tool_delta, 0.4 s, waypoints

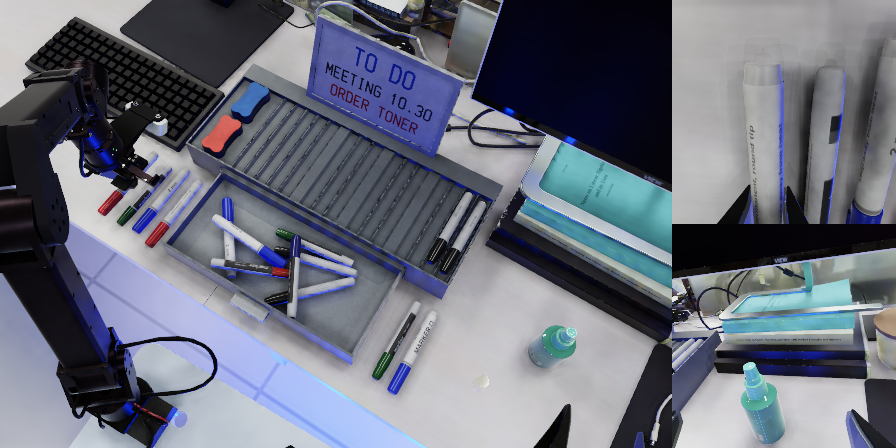R 305 702 79, 30 8 95, 94 17 -31, 88. L -343 838 483, 3 100 5, 85 0 -52, 15. Camera 867, 0 90 43, 100 0 0

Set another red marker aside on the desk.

R500500500500500500500 L503499511500503500485
